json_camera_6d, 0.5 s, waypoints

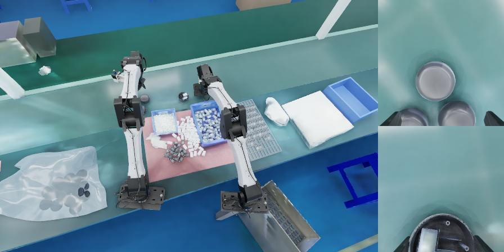R 73 -202 1162, -10 -3 100, 99 -10 9, 60. L -300 -182 1075, -34 35 88, 32 -83 45, 82. Camera 940, 2 -48 -88
{"right": {"position": [0.073, -0.202, 1.162], "rotation": [-0.095, -0.995, -0.035, 0.991, -0.097, 0.092], "gripper": 0.060}, "left": {"position": [-0.300, -0.182, 1.075], "rotation": [-0.885, -0.435, -0.167, 0.323, -0.831, 0.453], "gripper": 0.082}}

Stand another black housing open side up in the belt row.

{"right": {"position": [0.073, -0.203, 1.163], "rotation": [-0.096, -0.995, -0.036, 0.991, -0.099, 0.092], "gripper": 0.048}, "left": {"position": [-0.302, -0.177, 1.076], "rotation": [-0.884, -0.436, -0.168, 0.314, -0.821, 0.477], "gripper": 0.083}}
